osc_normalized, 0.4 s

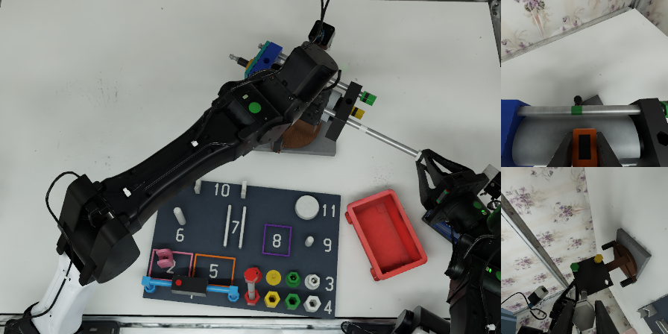R 285 -317 186, 89 38 -27, -36 19 -91, 18. L 419 -124 205, 65 -35 -68, -48 -88 1, 20. Camera -23 -23 990, 34 0 -94, 1 -100 1

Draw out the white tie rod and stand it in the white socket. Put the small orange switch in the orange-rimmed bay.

[-0.015, -0.028, 0.001, 0.081, 0.146, -0.004, 0.99, 0.000, 0.000, 0.000, 0.000, 0.000, 0.000, 1.00]
